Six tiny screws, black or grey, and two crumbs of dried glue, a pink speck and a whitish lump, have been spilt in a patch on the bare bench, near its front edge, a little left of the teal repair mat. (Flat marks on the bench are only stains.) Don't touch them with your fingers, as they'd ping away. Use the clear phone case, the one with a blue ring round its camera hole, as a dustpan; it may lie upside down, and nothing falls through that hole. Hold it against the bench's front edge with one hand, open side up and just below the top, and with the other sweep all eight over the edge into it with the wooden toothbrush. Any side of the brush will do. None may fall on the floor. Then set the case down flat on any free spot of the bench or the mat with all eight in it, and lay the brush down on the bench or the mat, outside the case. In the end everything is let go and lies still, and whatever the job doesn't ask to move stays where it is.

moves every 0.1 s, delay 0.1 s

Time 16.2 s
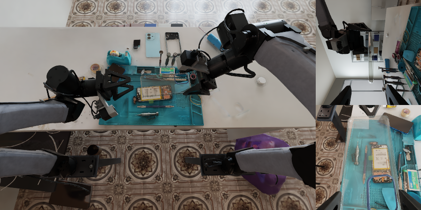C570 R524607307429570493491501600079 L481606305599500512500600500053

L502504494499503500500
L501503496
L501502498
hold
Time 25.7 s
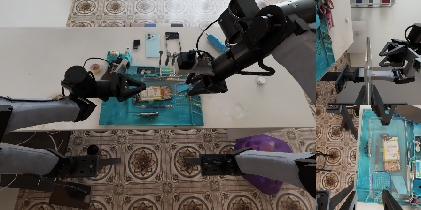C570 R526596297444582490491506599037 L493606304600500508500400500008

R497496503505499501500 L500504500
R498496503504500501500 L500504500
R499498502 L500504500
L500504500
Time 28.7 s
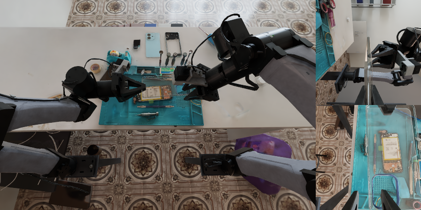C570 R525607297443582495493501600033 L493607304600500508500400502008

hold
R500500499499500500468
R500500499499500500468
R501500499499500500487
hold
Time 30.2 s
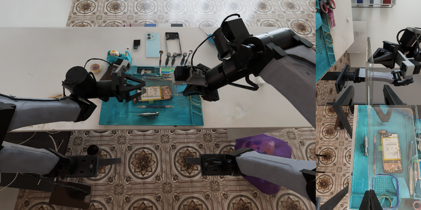C570 R525607297443582496493501600002 L492607304600500508500400501045

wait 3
L496499495500503500500
L493498489500507500500
L480505495496502502500
L470512500491497504500
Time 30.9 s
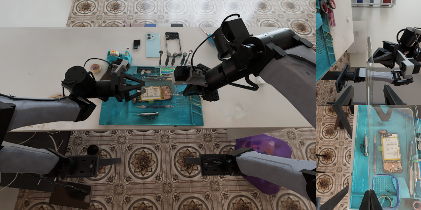C570 R525607297443582496493501600002 L492607304600500508500400501046

L473512499490497504500
L473515502488493505500
L471517506486490506500
L465518511484485507500
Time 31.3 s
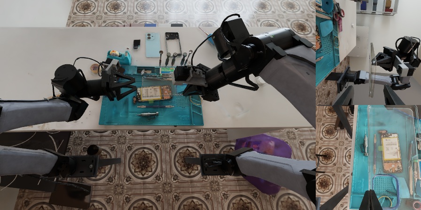C570 R525607297443582496493501600002 L484609307599503514502400507046

L463518516483482508500
L464520515481481508500
L464523515480480509500
L463524514480480509500
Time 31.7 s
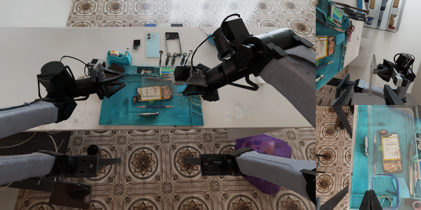C570 R525607297443582496493501600002 L472611313594512532506402521046

L462522514480480510500
R494500506502504501499 L462519513481480510500
R489500512503508501499 L461514514482480509500
R476505510504511502500 L460513511483481509500
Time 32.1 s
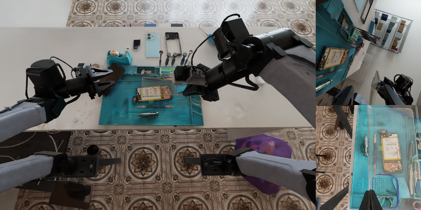C570 R525607297443582496495501600002 L460616319583527548507408539046

R464509506505513502499 L459513509483481509500
R471509504504511502499 L471511504486487507500
R472506501506510502500 L476509501488489506500
R471505499507509503500 L477507500489490506500
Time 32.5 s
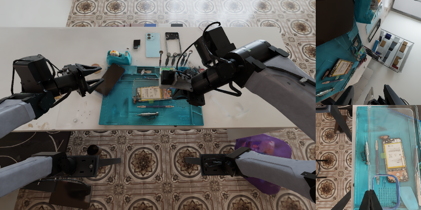C570 R516611295442582497500503600002 L448618323571540558505415552046

R465509491507507503500 L473505501489489506500
R472505495506507503499 L479502501492492505500
R473505497507508503499 L480502499492492505500
R471505497507508504500 L479503497490491505500
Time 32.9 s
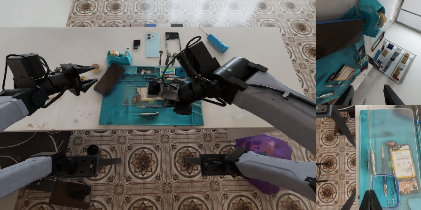C570 R508615289443582497500503600002 L442619324564548561504419559046

R465508489507506504500 L474502498490490506500
R471505494507506505499 L478500498492492505500
R471505496507507505499 L478502497491492505500
R469507495506507505499 L477503495490492505500
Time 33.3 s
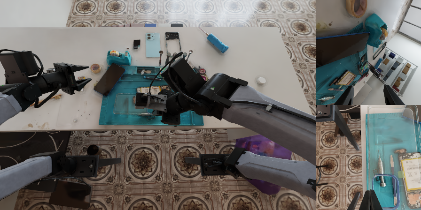C570 R499619282442582499501502600002 L435620325555556562502425566046

R464511489506506505500 L474503496489490505500
R470510494505506504499 L479503495490492504500
R470514495504507504500 L479505493489492504500
R469515494504507504499 L477507492488492505500
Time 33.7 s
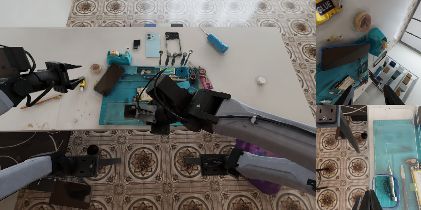C570 R491622276441581499500501600002 L428620325547562563499429570046

R464518487504506504500 L473507492487491505500
R470514492504506503500 L479508493488493504500
R469514494504506503499 L479511491486493504500
R467514494504506503500 L478513489485492504500
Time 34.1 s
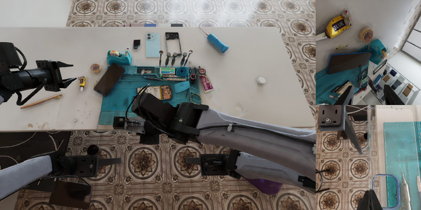C570 R483628268442582498500502600002 L420619325537569562496435575046

R461516489504504503499 L473512488484490504500
R466509494504504505499 L480511489486493503500
R461503498505505506499 L479511487485493503500
R454499500505505507500 L478511486484492503500
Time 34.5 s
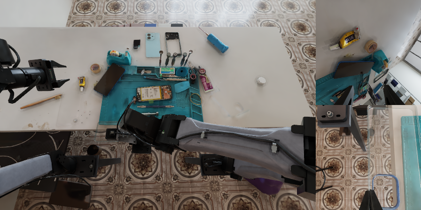C570 R478637262447585495498505600002 L414620324530575559492441580046

R447502497505504506500 L473511485483491504500
R445506496505503505500 L471511482481490504500
R446507498505504505500 L471512480480490504500
R447505501505504505500 L473512478480491504500
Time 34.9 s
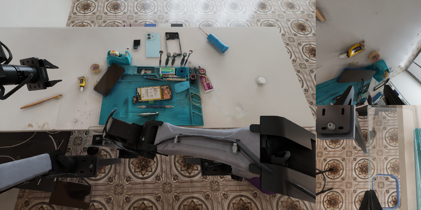C570 R468641258448585494497505600002 L406620323522582553487449585046

R445503502505504506499 L472513476478491504500
R444502503505504507500 L471513473477491503500
R452501503505504507499 L475512474479492503500
R460500503505504506500 L473512470477491502500
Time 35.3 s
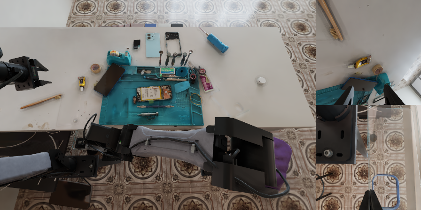C570 R454645256448585494496504600001 L396621321513590543481460590046

R464498503504503507500 L471512467474490503500
R471495505504503507500 L466512465472489503500
R480496505504504506500 L465513461470489503500
R485496505504504505500 L465515465473489503500
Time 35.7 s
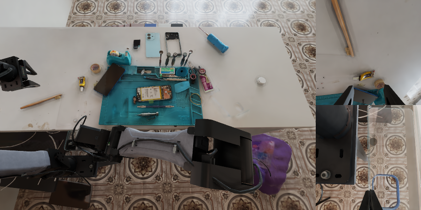C570 R445647255447585494495504600001 L384622316503596527472475593046

R486495505504504505500 L466516471477490503500
R486495505504504505500 L477515477482493502500
R486495505504504505500 L484518483486495500500
R487496504504503505500 L490520488489496499500
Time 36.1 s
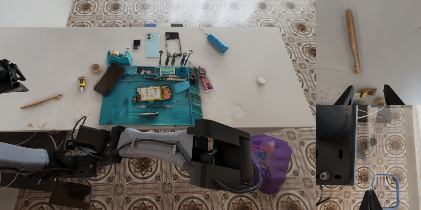C570 R445647255447584495496503600001 L372625313496599513464486592046

R489496504503502504500 L491522491491496498500
R493497503502501503500 L492519493493497498500
R496497503 L496516491494497498500
R499499501 L500515488493498498500
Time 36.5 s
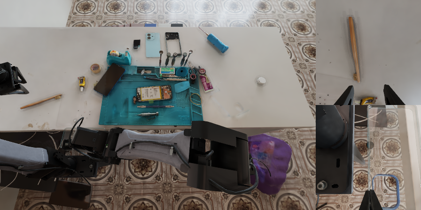C570 R442646256444583499498500600001 L370629312496600509462490592046

L503515486492498497500
L505518483491498496500
L507520481490499495500
L508522480489499495500
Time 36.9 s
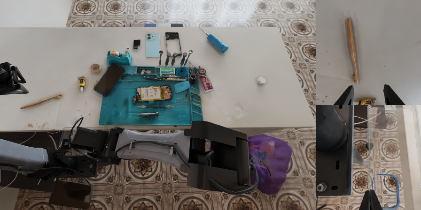C570 R441645256443582499498500600001 L369630313496599510462490592046

L508520480489499495500
L507518482490499496500
L506516483491499496500
L506515484491499496500
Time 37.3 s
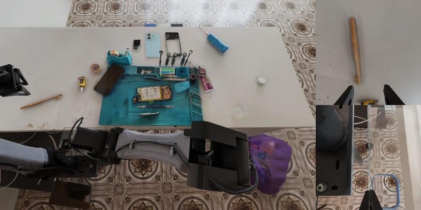C570 R441645256443582499498500600001 L370632312497600508462492592046

L506514484491499496500
L506514484492499496500
L506512485492499497500
L505507488494499498500
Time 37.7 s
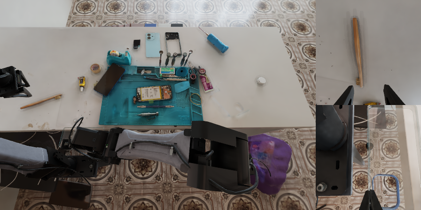C570 R441645256443582499498500600001 L370634310498600505461495592046

L503502492496499498500
L503501494497499499500
L502500496
L501500498
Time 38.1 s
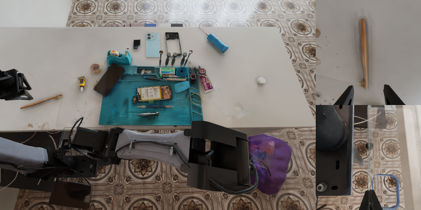C570 R441645256443582499498500600001 L371635308500600501461499592046

hold
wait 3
L496502506503500502500
L491505512506500503500
L490515510506500504493
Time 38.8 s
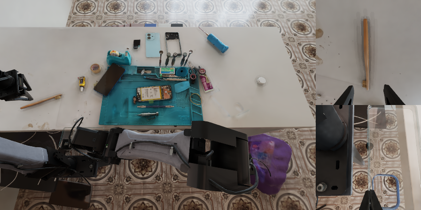C570 R441645256443582499498500600001 L371636307500600500461500592046

L489524508506500504493
L491520507505500503500
L491519507505500502487
L492516508505500503487
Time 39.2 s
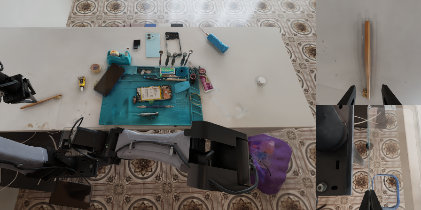C570 R441645256443582499498500600001 L370642307500600500460500592037

L494517505504500502493
L495512505503501502500
L494510506503501502500
L495508506504501502500
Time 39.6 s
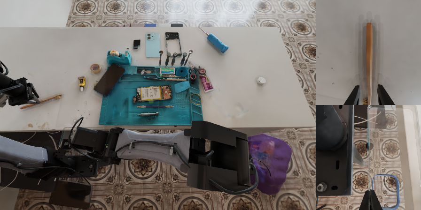C570 R441645256443582499498500600001 L370647306500600500459500591028

L496509504503501501500
L497510503
L496507505503501501500
L497506505502501501500
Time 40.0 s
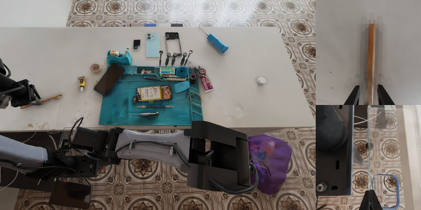C570 R442646256443582499498500600001 L371649305500600499459501591028

L497506504
L497505504502501501500
L497503504
L496502506503501501500
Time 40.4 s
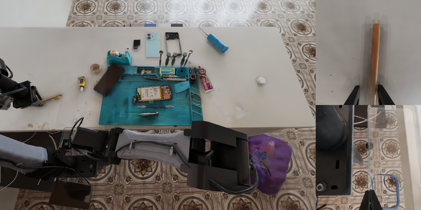C570 R442646256443582499498500600001 L371651304501600498459503591028

L496501506503501501500
L496501506503501501500
L496500506503501501500
L497500505503501501500
L498500504
L499500503
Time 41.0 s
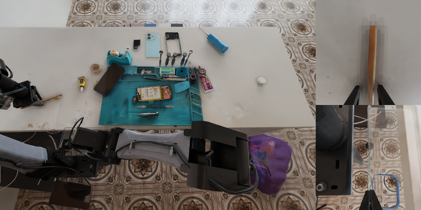C570 R442646256443582499498500600001 L370651305501600499459501591028

hold
hold
hold
hold
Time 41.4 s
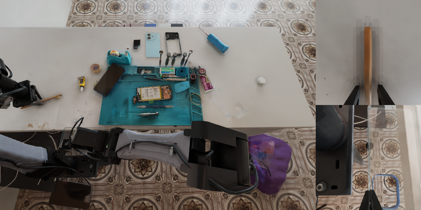C570 R442646256443582499498500600001 L370651306500600500460500592028

L502500500500500499473
L501500500500500500473
L501500500500500500490
L501500500500500500495
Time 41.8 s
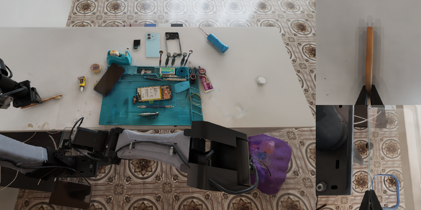C570 R442646256443582499498500600001 L370651306500600500460500592007

L501499500500500500495
L501499501500500500495
R499499499 L506495493497500497495
R498498499500501501500 L511491486494500495495
R499499495500500502500 L513478488494501496495
R500499490 L515466490495502497495
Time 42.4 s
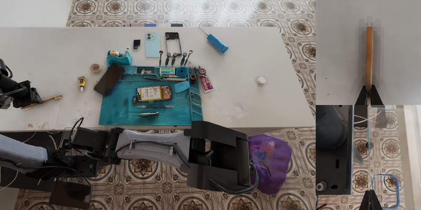C570 R442646256444583499498500600001 L371651304501600498460502592007

R499502488500499504500 L520459505500505501495
R493499487500499506500 L525455518506509504495
R489494490501499508500 L524461519507508505495
R486493495501500509500 L529472515505508503495
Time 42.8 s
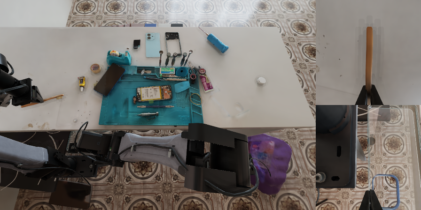C570 R446651254447585498497500600001 L377645305502600497467504594007

R486496497501501508500 L534480511503508502495
R488501498500501507500 L542485510502509502495
R488500498500501506500 L534487504501507502495
R491504497500501504500 L533491504501505501495
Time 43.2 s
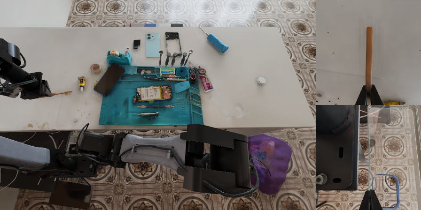C570 R445651253445583498496500600001 L388642310500600499479501598007

R493508497 L533495506501505502495
R495512497500501502500 L538498508501507502495
R495512497 L530497508502505502495
R493508497 L523499509502504502495
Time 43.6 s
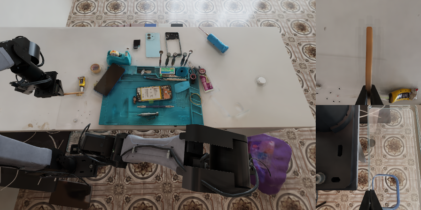C570 R446653253445583498496500600001 L400643311500600497489503599007

R492505497 L519502508501502502495
R492503497 L519505507500503502495
R492503497 L519507506498503501495
R492503497 L514509504498502501495
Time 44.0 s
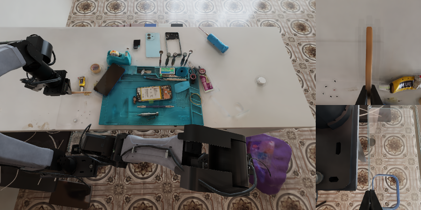C570 R446654253445583498496500600001 L407643314500600498495502600007

R493503498 L509507504498501501495
R495502499 L508505504499501501495
R497500500 L508504504499501501495
R498499501 L508504504499501501495
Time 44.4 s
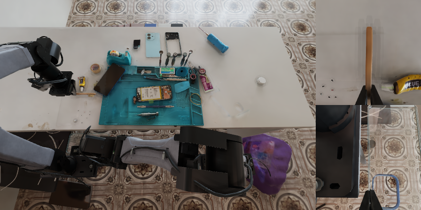C570 R444655252443582498496500600001 L410646314500600495498505600007

L509504504499501501495
L508504504499501501495
L506503505
L504501505
